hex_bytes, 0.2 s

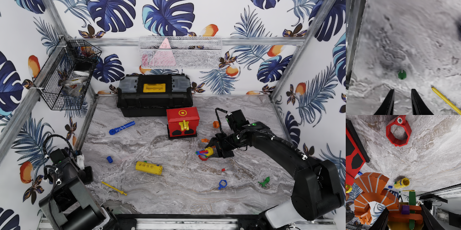R 157 749 397, -62 78 6, 25 26 -93, 41. L -392 851 313, -8 97 24, 95 0 30, 25. Camera 900, 0 78 63, 100 0 0

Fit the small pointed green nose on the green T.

800800800800800800FFF8017FE8758028087C8BAD
